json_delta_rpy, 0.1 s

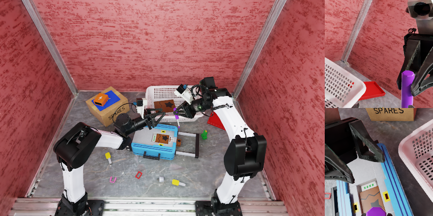R 372 -120 253, 17 78 -60, 87 -40 -28, 14. L 380 -44 235, 43 -88 19, -84 -32 44, 39. Camera -135 -45 882, 64 -1 -77, 1 -100 1

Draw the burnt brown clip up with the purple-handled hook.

{"right": {"position": {"x": 4.7, "y": 2.1, "z": 1.1}, "rotation": {"roll": 1.0, "pitch": 0.5, "yaw": -0.9}, "grip": 0.00}, "left": {"grip": 0.44}}
